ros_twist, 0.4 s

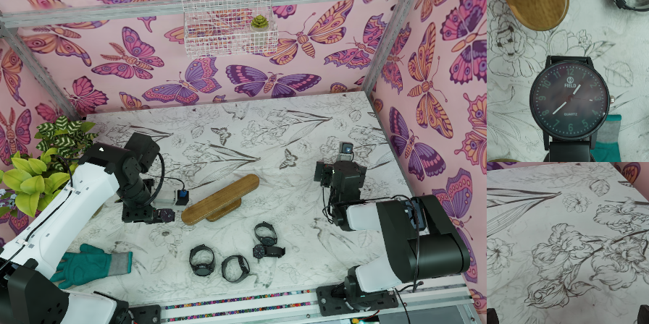R 367 -341 87, 86 -29 -42, -29 -95 6, 92. L 228 206 167, -1 1 -100, -100 0 1, 20. Camera -87 -17 865, 54 -4 -84, -10 -99 -2

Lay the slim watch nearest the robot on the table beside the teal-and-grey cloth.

right_twist: {linear: {x: 0.000, y: 0.000, z: 0.000}, angular: {x: 0.00, y: 0.00, z: 0.00}}
right_gripper: {position: 0.092}
left_twist: {linear: {x: 0.100, y: 0.117, z: -0.089}, angular: {x: 0.01, y: -0.02, z: -0.12}}
left_gripper: {position: 0.016}
